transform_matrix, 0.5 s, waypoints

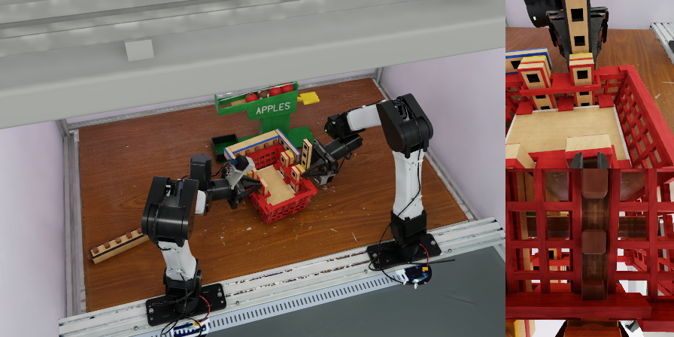R 273 -93 114, -21 94 -26, -98 -21 1, 31. L 241 54 130, 12 -96 -25, -99 -12 -1, 10. Camera -598 311 1164, 65 -19 -74, -27 -96 1
right matrix: 0.045 -0.977 -0.209 0.273 -0.256 -0.214 0.943 -0.093 -0.966 0.011 -0.260 0.114; gripper: 0.031
left matrix: 0.020 -0.992 0.123 0.241 -0.248 -0.125 -0.961 0.054 0.968 -0.011 -0.249 0.130; gripper: 0.010

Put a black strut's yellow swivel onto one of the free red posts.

right matrix: 0.043 -0.969 -0.242 0.257 -0.217 -0.245 0.945 -0.077 -0.975 0.012 -0.221 0.123; gripper: 0.028
left matrix: -0.056 -0.992 0.117 0.242 -0.219 -0.103 -0.970 0.046 0.974 -0.080 -0.211 0.144
